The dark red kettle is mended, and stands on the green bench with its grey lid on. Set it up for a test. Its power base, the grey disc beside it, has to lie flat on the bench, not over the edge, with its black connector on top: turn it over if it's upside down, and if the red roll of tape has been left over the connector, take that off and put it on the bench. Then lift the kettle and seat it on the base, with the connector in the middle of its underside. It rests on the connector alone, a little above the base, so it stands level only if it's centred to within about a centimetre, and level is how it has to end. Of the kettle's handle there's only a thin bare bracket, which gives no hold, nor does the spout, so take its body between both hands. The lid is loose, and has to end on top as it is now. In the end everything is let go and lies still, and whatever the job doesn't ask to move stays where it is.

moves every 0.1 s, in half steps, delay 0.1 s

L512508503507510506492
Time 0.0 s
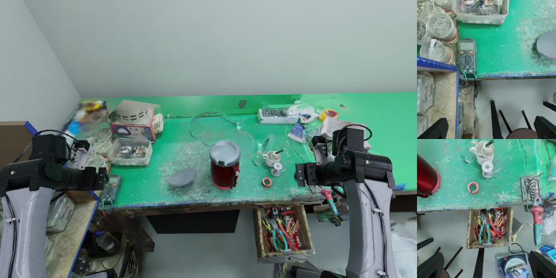C548 R582646334501589545600500497092 L402646334498588548600501503092

L525518505512518509492
L550542517525538518484
L570550527536554524487
L587560543549566531493
L593562561556574533500
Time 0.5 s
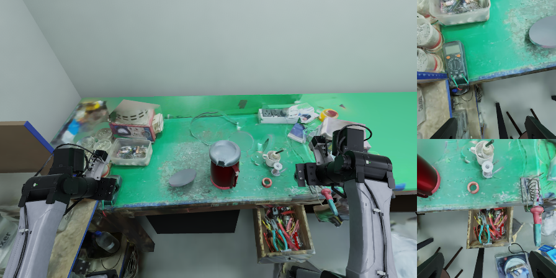C548 R582646334501589545600500497092 L411659333503586551598507482073

L597560572564574536500
L600554579570574537500
L603562581571574540500
L607570584569572539500
L607562584573570540500
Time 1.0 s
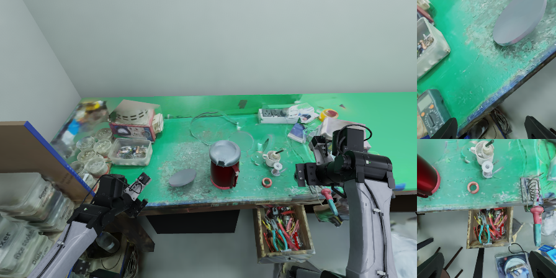C548 R582646334501589545600500497092 L431684340517574565573534441073

L609552583579568540500
L598532576579562531500
L591514571579556523500
L568490566571540513500
L549478558560530505500
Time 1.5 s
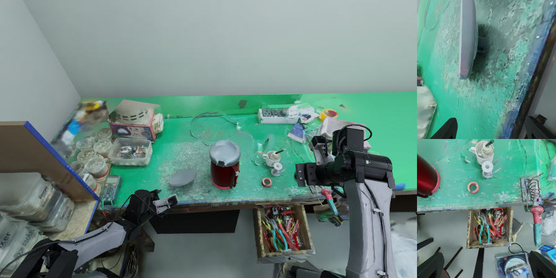C548 R582646334501589545600500497092 L448708347531562573533565431073

L533460548549518498500
L525456538540512496500
L519458525530508494500
L513468517522506494500
L508478510513504497500
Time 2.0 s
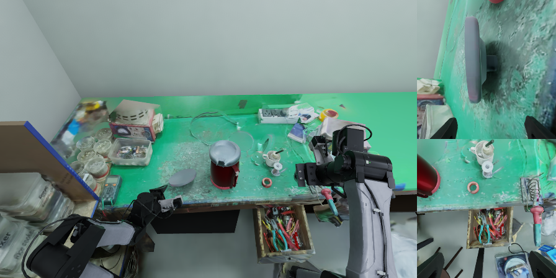C548 R582646334501589545600500497092 L452707354536546581525579444073

L507484506509504498500
L508488502507504497500
L508490502505504497500
L508490502505504497500
L506492501
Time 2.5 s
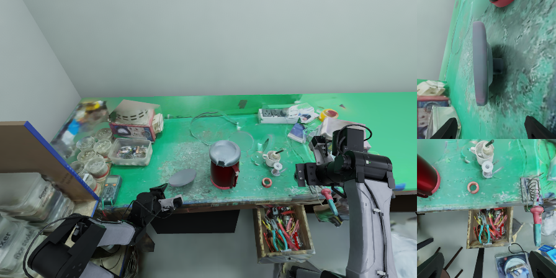C548 R582646334501589545600500497092 L452706355536543583525581447073

L506496499
L504498499
hold
hold
hold
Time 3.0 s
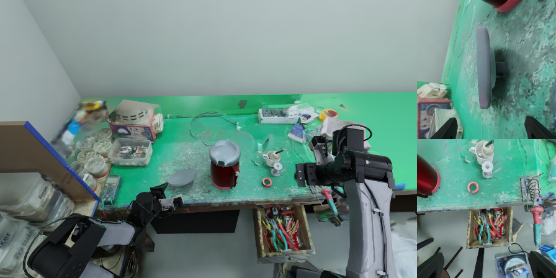C548 R582646334501589545600500497092 L453704355538541583525581448073

hold
hold
L506496520502498498500
L512488537507498497500
L521494556507498497500
L526488571511498494500
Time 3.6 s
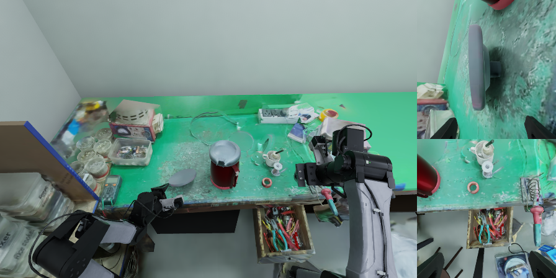C548 R582646334501589545600500497092 L454707356538543582524581446073

L527490575511498494500
L524494571509498496500
L520494561507496497493
L516496557504496499493
L514468540507494497478
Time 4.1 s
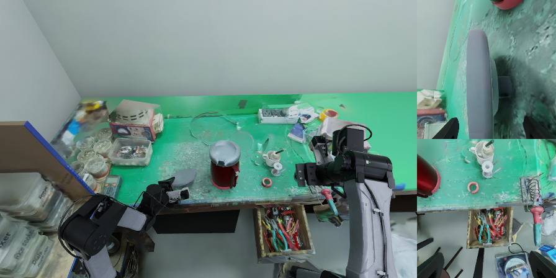C548 R582646334501589545600500497092 L459710367539542582524581447068

L511440527511492496481
L505436513509492498467
L503436507507492497476
L503450507505494497464
L500462508505494497475
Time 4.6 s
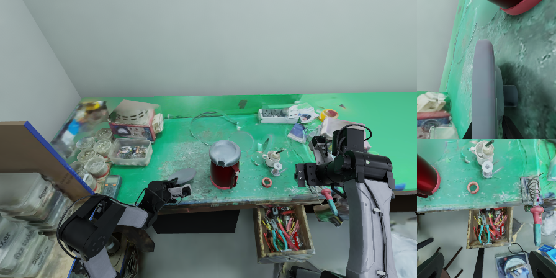C548 R582646334501589545600500497092 L460707368538541583524582448025

L502466509505496495476
L501466506505496495476
L501450504503496497476
L500432502
L500426502503498497490
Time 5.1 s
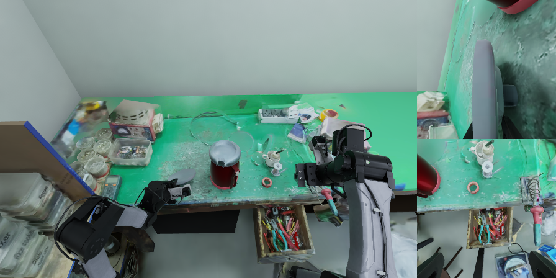C548 R582646334501589545600500497092 L460707367538543582523581446025

L501422506505498497490
L504436511505498495490
L507444516507498495490
L508446518510498494490
L508442520512498492490
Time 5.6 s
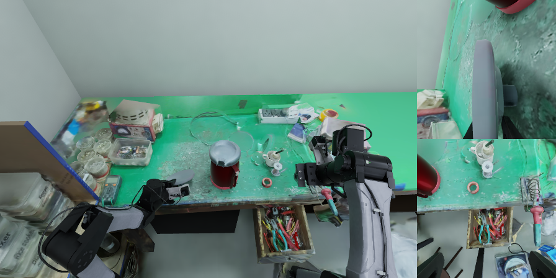C548 R582646334501589545600500497092 L459705365537548580522579443025

L509436522514498491490
L511434523514498491490
L510440521514498491490
L505458513510498494490
L501486504
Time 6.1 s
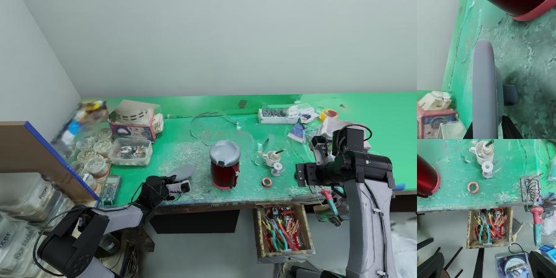C548 R582646334501589545600500497092 L460698367538543582524581446025

hold
hold
hold
L501494504497496487490
L505486507496492472490
